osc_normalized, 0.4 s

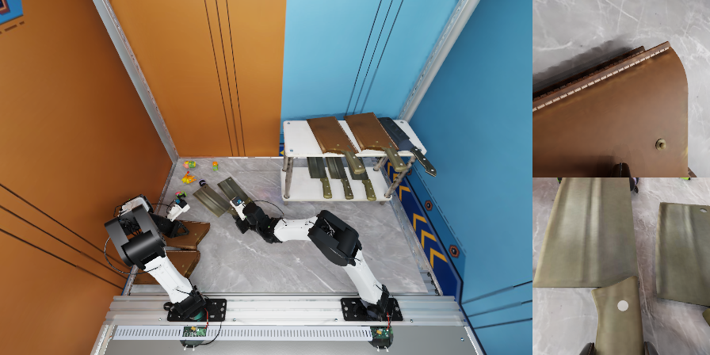R 354 188 51, 59 64 -50, 73 -68 0, 32. L 276 396 47, 12 -58 -81, -51 -73 45, 0. Camera -136 53 891, 64 1 -77, 0 -100 -1

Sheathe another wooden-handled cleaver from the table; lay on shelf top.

[-0.014, -0.056, -0.001, -0.010, 0.010, 0.014, 1.00, 0.002, -0.003, 0.000, 0.005, -0.006, 0.000, 1.00]
